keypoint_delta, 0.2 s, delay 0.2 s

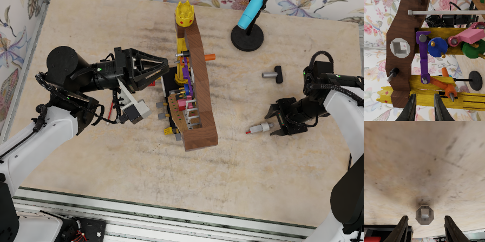R 266 734 178, -38 92 -10, 24 0 -97, 47. L -43 485 248, 99 -4 16, 4 100 0, 23. Camera 764, -1 97 25, 100 1 0

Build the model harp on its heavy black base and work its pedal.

R493514500494498504497499495 L500500500500495500500504500
